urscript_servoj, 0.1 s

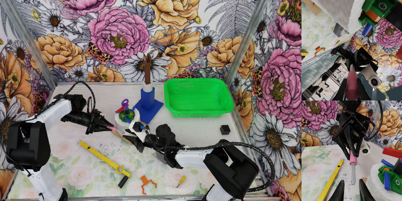R joints 44 90 33 51 -24 -7, 261 44 180, 37 92 -10, 93 -37 9, 24. L joints -5 105 80 -77 70 -24, 291 119 185, -17 -93 -33, 55 -37 75, 16. Camera -145 -50 876, 65 -1 -76, -2 -100 0
servoj([0.7688, 1.5671, 0.5777, 0.8833, -0.4116, -0.1255]) # right
rq_move(188) # right
servoj([-0.0900, 1.8365, 1.3881, -1.3397, 1.2183, -0.4129]) # left
rq_move(212) # left

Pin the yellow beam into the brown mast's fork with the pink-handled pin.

servoj([0.7465, 1.5294, 0.5507, 0.8580, -0.4237, -0.1343]) # right
rq_move(184) # right
rq_move(255) # left
